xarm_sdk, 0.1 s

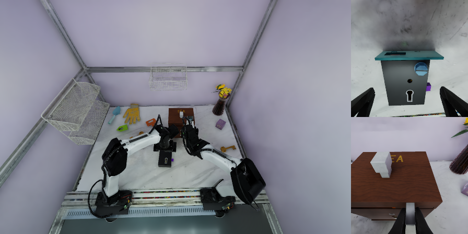R 377 -149 198, 91 -2 -41, -2 -100 1, 12. L 263 6 89, 7 -1 -100, -6 -100 1, 95. Camera -109 -49 904, 63 -2 -78, -3 -100 0
right.set_servo_cartesian([376.9, -148.9, 197.8, 178.3, -65.9, 0.5])
right.set_gripper_position(107)
left.set_servo_cartesian([262.6, 5.5, 89.1, 179.4, -4.0, -3.4])
left.set_gripper_position(843)

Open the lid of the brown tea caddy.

right.set_servo_cartesian([390.6, -149.8, 244.9, 178.2, -67.7, 0.1])
right.set_gripper_position(78)
left.set_gripper_position(848)
